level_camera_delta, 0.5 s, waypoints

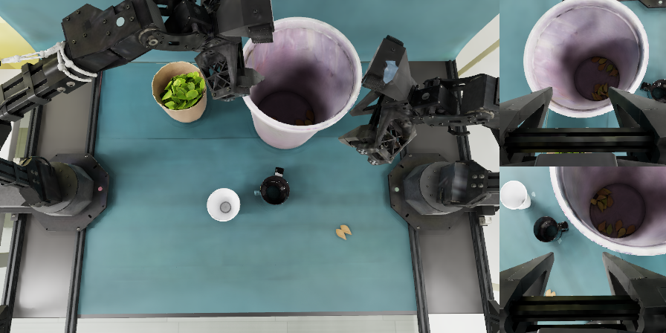R 185 539 196, -51 85 14, 44 12 89, 53. L 17 468 290, 64 73 23, 12 21 -97, 63. Camera 848, 1 98 22, 100 -1 0

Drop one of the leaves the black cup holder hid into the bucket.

R531577418507449475501 L468507470490494499501
